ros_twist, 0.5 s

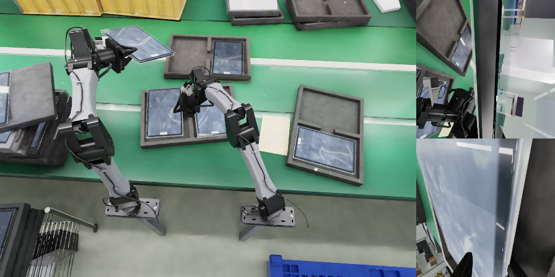R 432 129 38, -10 71 -70, 15 -69 -71, 34. L 488 271 329, 71 -63 -32, 27 -18 94, 9. Camera -195 -30 963, 47 2 -88, 6 -100 1

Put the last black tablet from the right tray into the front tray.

right_twist: {linear: {x: -0.026, y: -0.116, z: 0.182}, angular: {x: 0.17, y: 0.09, z: -0.19}}
right_gripper: {position: 0.001}
left_twist: {linear: {x: 0.000, y: 0.000, z: 0.001}, angular: {x: 0.00, y: -0.01, z: 0.00}}
left_gripper: {position: 0.000}
